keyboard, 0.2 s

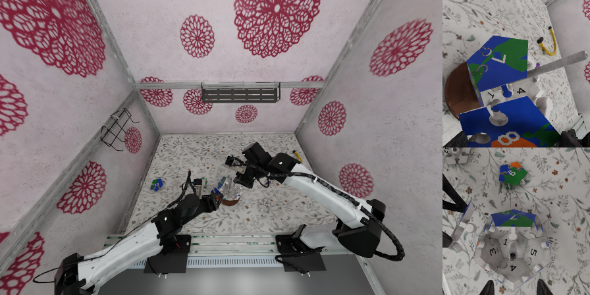R 71 568 288, -50 84 21, 38 0 93, 36. L -26 647 231, 68 45 58, 66 -72 -20, 76. Camera 799, 0 77 64, 100 0 0

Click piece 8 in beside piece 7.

R> a7 f11 w2 L> x41
